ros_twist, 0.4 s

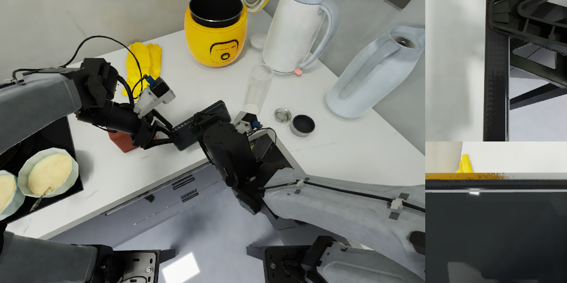R 322 13 112, 84 36 -41, -29 -34 -89, 73. L 300 97 122, 4 -77 -64, -86 -36 37, 51. Camera 53 0 549, 46 -2 -89, -2 -100 1

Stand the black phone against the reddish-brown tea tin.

right_twist: {linear: {x: 0.000, y: 0.000, z: 0.000}, angular: {x: 0.00, y: 0.00, z: 0.00}}
right_gripper: {position: 0.060}
left_twist: {linear: {x: 0.001, y: -0.019, z: -0.015}, angular: {x: 0.01, y: 0.00, z: 0.01}}
left_gripper: {position: 0.050}
